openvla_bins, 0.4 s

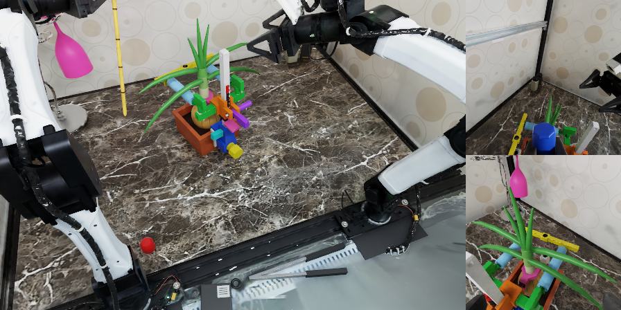R 63 -269 703, -86 -9 51, 41 -71 57, 94. L -223 -308 567, 70 -45 55, 71 42 -56, 14. Camera 730, 0 -62 -78

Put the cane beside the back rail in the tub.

128 128 128 128 128 128 254 116 100 138 143 128 122 0
